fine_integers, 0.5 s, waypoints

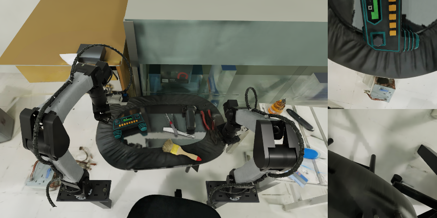R 227 -310 13, -1 0 -100, -92 -39 1, 29. L 293 238 160, 0 1 -100, -96 -28 0, 93. Camera -163 -11 872, 56 -1 -83, 0 -100 1
22737,-31009,1320,26114,-17335,-141,2854,29307,23821,16015,-25094,18798,143,9267

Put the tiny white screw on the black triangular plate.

22737,-31009,1320,26178,-17294,-120,1676,29328,23832,16085,-25091,18814,133,9290
